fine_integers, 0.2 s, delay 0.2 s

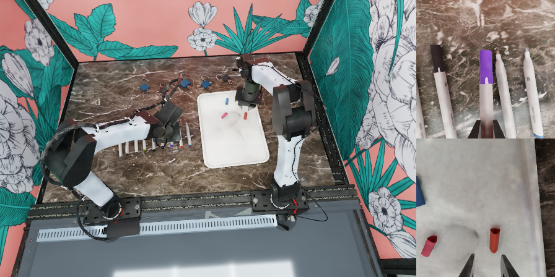R 382 -223 57, 5 3 -100, -26 -96 -4, 25. L 277 89 47, 39 -9 -92, -2 -100 9, 11. Camera -193 -45 888, 47 -1 -88, -6 -100 -2
38248,-22280,5706,-30806,4129,-742,2519,27688,8926,4734,29892,27,6061,1102

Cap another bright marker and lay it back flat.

37208,-22735,5080,-31182,4160,169,2616,28950,10037,2564,30550,3173,8771,0
